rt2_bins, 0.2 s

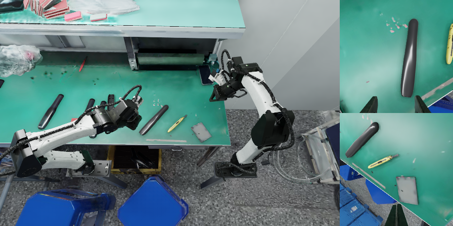R 298 -235 188, -1 50 -87, 33 -82 -47, 0. L 217 130 152, 52 -30 -80, -51 -86 -1, 44. Camera -168 -17 951, 45 -2 -89, 0 -100 2

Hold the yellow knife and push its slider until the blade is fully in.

0 129 145 113 137 140 139 255 125 108 116 126 124 119 139
